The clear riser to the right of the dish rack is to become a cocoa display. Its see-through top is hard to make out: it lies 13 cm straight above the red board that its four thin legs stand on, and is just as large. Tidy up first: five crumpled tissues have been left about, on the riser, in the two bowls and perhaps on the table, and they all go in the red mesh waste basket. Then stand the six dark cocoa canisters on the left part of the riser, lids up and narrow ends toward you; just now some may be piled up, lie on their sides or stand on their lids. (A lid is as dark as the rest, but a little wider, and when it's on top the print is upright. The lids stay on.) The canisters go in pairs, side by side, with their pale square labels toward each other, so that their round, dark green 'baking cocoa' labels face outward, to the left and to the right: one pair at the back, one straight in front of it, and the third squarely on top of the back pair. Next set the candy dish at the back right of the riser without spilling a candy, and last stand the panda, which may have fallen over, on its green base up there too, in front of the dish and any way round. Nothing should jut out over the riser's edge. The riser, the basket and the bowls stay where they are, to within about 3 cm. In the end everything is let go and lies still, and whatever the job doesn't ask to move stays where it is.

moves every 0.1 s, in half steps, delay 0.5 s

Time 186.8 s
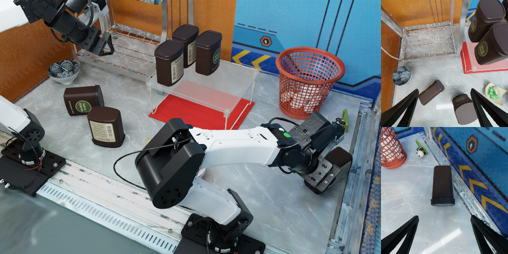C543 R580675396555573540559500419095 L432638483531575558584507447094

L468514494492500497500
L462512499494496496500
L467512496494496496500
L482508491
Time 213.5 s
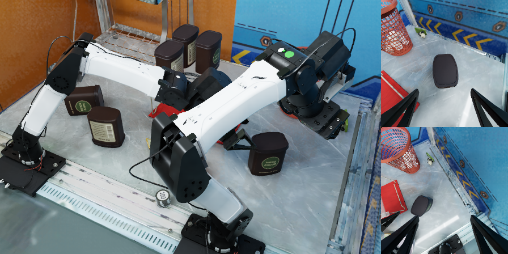C543 R571636396548581533557500418093 L541668421579561506507500400094

hold
hold
hold
hold
hold
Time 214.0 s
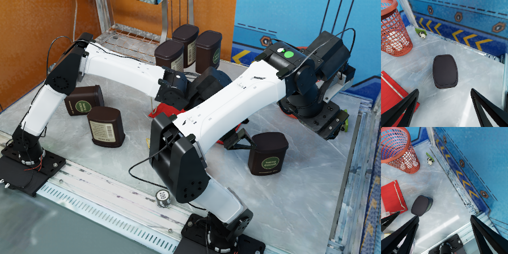C543 R571636396548582533556500417093 L541668421579561506507500400094

L513520498499486498500
L523538497499472498500
L538554495500478500500
L541558498499488503500
L532542506
L528528511
L523518515
L522518518
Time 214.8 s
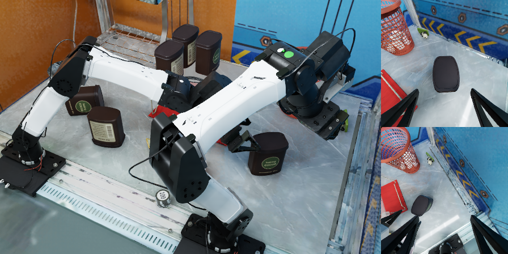C543 R571636395548582533556500417093 L544671420580560511513500401094

L516522519
L509524518
L508522516
L508518516
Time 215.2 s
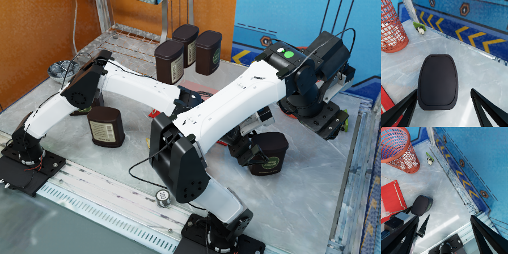C543 R571636395548582533556500417093 L550678418579560512515499401094

L509518518
L506522517
L503524516501500506500
L498522514501500506500
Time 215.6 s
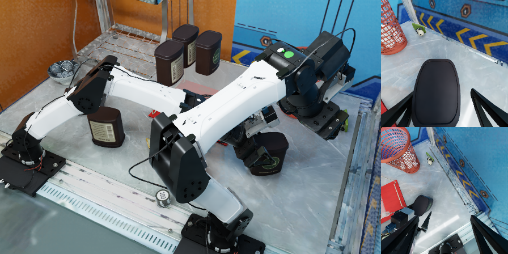C543 R571636395548582533556500417093 L554680419580559512516499401094

L495518513501500506500
L493512512
L493512512
L493512512
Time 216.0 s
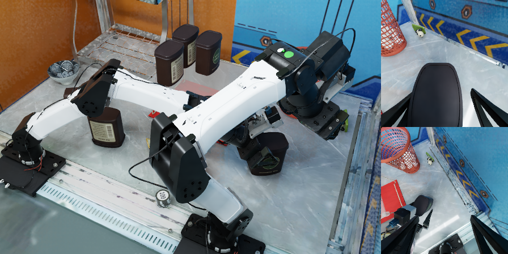C543 R571636395548582533556500417093 L556681419580558513516499401094

L493512512
L493512512
L493512512
L495512512
L495510507
L495508503
L496506497
L496506497
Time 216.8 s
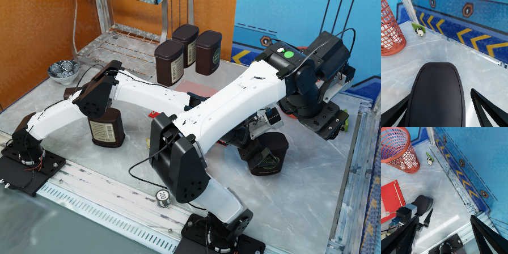C543 R571636395548582533556500417093 L556682420580558513517499401094

L496506497
L496504497
L496506497
L496506497
